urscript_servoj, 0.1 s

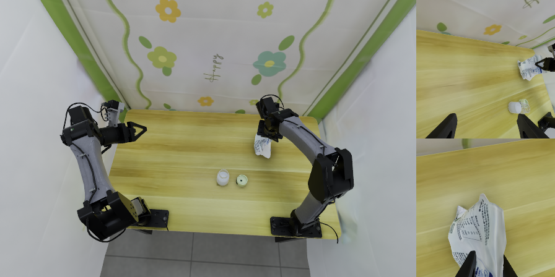R joints 23 101 80 -53 20 31, 376 -208 111, 36 -21 -91, -21 -97 14, 24. L joints 31 71 72 -72 53 22, 270 322 257, 58 -57 -58, -20 -79 58, 67. Camera -121 42 946, 47 2 -88, 6 -100 0
servoj([0.4007, 1.7630, 1.4000, -0.9212, 0.3506, 0.5386]) # right
rq_move(190) # right
servoj([0.5473, 1.2444, 1.2649, -1.2639, 0.9246, 0.3866]) # left
rq_move(69) # left

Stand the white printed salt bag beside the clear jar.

servoj([0.5638, 1.6758, 1.3753, -0.8581, 0.3119, 0.6752]) # right
rq_move(255) # right
rq_move(66) # left
